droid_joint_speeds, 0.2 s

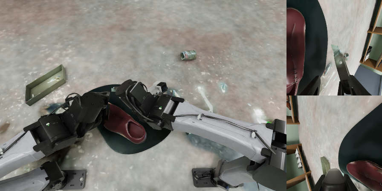R joints 60 95 77 -26 31 110, 302 30 205, 75 27 -60, -53 -30 -79, 32. L joints -50 62 48 -27 -25 -116, 264 125 201, 76 -24 -60, 59 -10 80, 49. Camera -4 1 724, 48 -3 -88, -1 -100 2

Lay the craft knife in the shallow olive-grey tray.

[0.00, 0.02, -0.09, 0.39, 0.01, 0.02, 1.00, -0.07, 0.14, -0.02, 0.14, -0.33, -0.06, 0.43]
